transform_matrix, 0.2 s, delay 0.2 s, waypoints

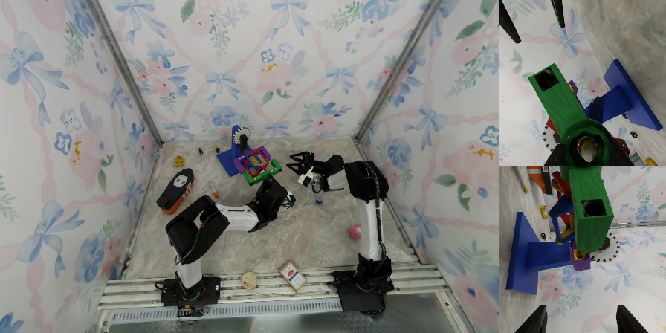R 471 -106 137, 22 97 11, 1 -11 99, 55. L 362 12 153, 95 -9 -29, -23 40 -89, 36. Camera -123 113 859, 62 -3 -78, -5 -100 1
right matrix: -0.976 0.012 0.217 0.471 0.215 -0.111 0.970 -0.106 0.036 0.994 0.106 0.137; gripper: 0.055
left matrix: -0.198 -0.228 0.953 0.362 -0.912 0.398 -0.094 0.012 -0.358 -0.888 -0.287 0.153; gripper: 0.036

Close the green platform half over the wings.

right matrix: -0.977 0.017 0.213 0.472 0.210 -0.108 0.972 -0.106 0.040 0.994 0.102 0.138; gripper: 0.056
left matrix: -0.206 -0.228 0.952 0.367 -0.910 0.403 -0.100 0.015 -0.361 -0.886 -0.291 0.153; gripper: 0.000
